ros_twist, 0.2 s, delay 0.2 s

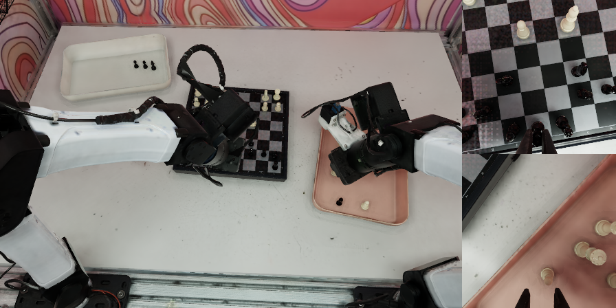R 265 -193 57, 36 21 -91, 54 -84 2, 19. L 279 47 68, 50 -12 -86, -22 -98 1, 7. Camera -126 1 708, 53 4 -85, 5 -100 -1

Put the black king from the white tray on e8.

right_twist: {linear: {x: 0.017, y: -0.015, z: -0.004}, angular: {x: -0.02, y: 0.01, z: 0.00}}
right_gripper: {position: 0.018}
left_twist: {linear: {x: -0.004, y: -0.004, z: -0.025}, angular: {x: 0.01, y: 0.03, z: 0.00}}
left_gripper: {position: 0.000}
